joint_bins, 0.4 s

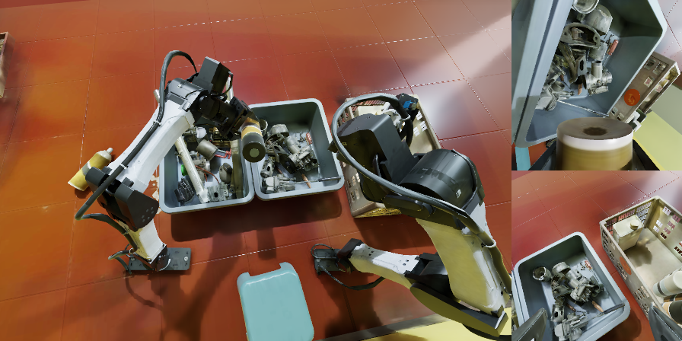R joints 43 75 107 -90 44 55, 250 -234 396, 76 -24 -61, -37 -92 -10, 87. L joints -28 112 114 -63 32 -72, 371 13 248, 12 -66 -74, 54 -58 60, 57. Camera 6 4 818, 37 -2 -93, 1 -100 2

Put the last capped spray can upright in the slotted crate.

165 132 138 126 133 117 242 111 153 158 146 128 73 46
